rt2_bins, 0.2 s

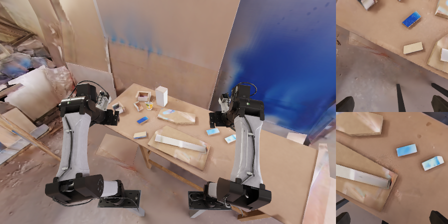R 272 -270 311, 46 2 -89, 1 -100 -1, 92. L 282 275 312, 47 0 -88, -3 -100 -2, 92. Camera -129 -34 835, 66 2 -75, 2 -100 -1

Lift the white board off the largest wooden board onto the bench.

0 130 135 121 128 128 141 44 128 128 128 128 128 128 0
